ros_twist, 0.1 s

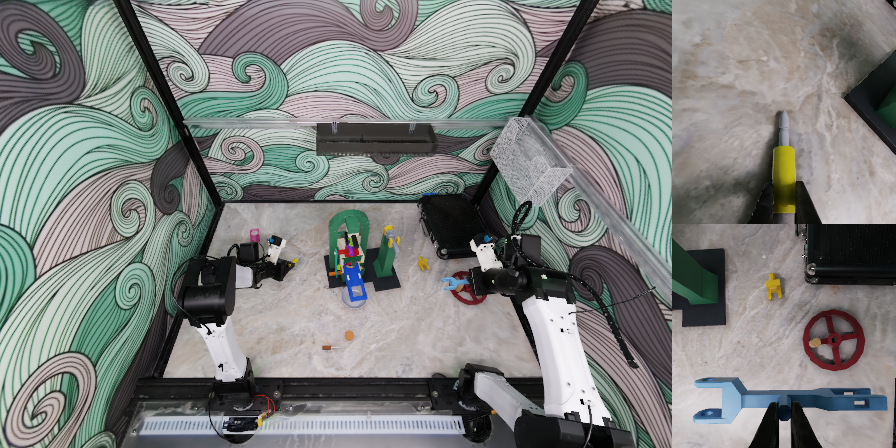R 243 -316 219, 52 8 -85, 13 -99 -2, 10. L 412 224 17, 55 -60 -57, -51 -79 34, 15. Camera -126 57 887, 64 0 -76, 0 -100 0

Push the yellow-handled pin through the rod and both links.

right_twist: {linear: {x: 0.029, y: 0.051, z: 0.028}, angular: {x: 0.27, y: -0.16, z: 0.01}}
right_gripper: {position: 0.000}
left_twist: {linear: {x: -0.006, y: -0.001, z: 0.038}, angular: {x: 0.02, y: 0.01, z: 0.05}}
left_gripper: {position: 0.000}
